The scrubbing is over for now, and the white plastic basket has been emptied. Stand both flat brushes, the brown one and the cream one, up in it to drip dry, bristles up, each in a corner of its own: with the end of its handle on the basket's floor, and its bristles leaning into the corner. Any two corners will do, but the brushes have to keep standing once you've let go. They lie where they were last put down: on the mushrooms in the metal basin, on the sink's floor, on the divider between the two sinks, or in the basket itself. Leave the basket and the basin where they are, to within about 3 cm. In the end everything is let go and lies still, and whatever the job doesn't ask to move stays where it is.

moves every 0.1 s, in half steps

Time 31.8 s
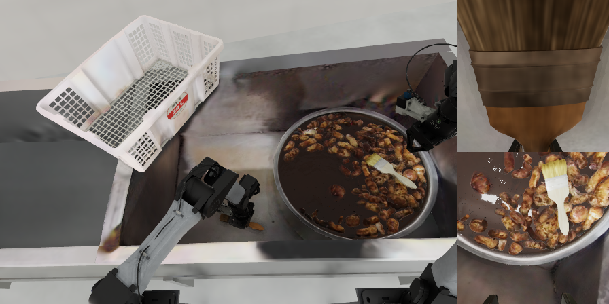C559 R603674346494600503589504545047 L484769326511599490538505593019

L516474534510498496490
L504492516
L494502503
L492504494
L494504494
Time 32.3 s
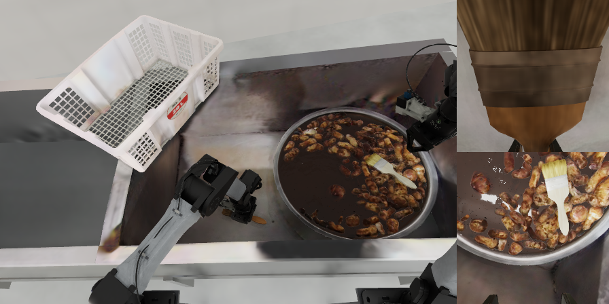C559 R603674346494600503589504545047 L486766330512599494538501593019

L496504496
L497502497
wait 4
R508516509499496499500 L507486510
R515534516497494497500 L515470519
R528570526496486496500 L519442523500502500490
R539606535492480494500 L525416532
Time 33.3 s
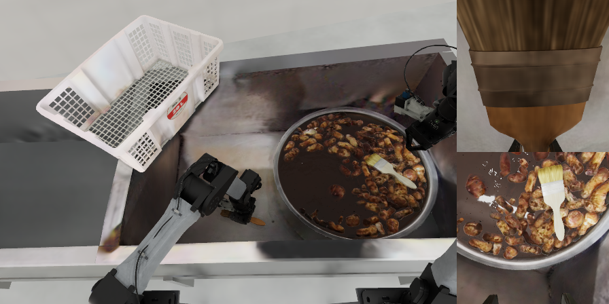C559 R604678349495600504587502548047 L485763329510599492538504593019

R546630531487476493500 L530380535508506503490
R552634525489476491500 L529362525508510509490
R555628525492476491500 L521354513509514516490
R555626525492478491500 L518356505512518519490
R543616517493482493500 L506358500512518524490
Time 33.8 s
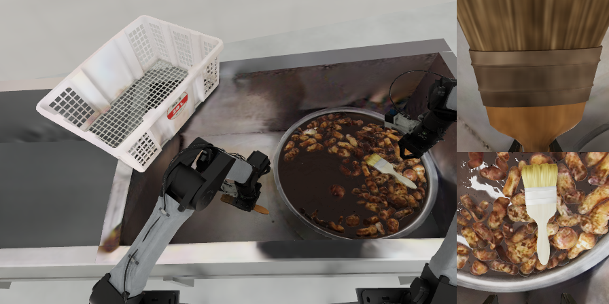C559 R612702355498600499580502560047 L489735332501600494542505591019

R534608507494486494500 L493360501513518529490
R523584498494492494500 L474364508515514533490
R518568499496496496500 L459366512516512537490
R517548498 L440374521519510540490
R514536498 L429378529522506543490
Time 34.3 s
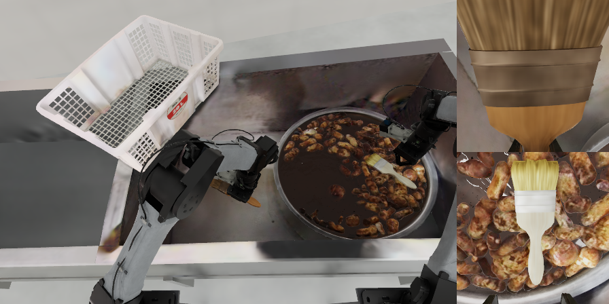C559 R613713356499600498578502563047 L483710331480598499546510588019

R514528498 L428378538524504537490
R514528498 L431374546527504532490
R513528496 L439366549529504522490
R513528493 L442362549531502518490
R510524490 L447358542529504513490
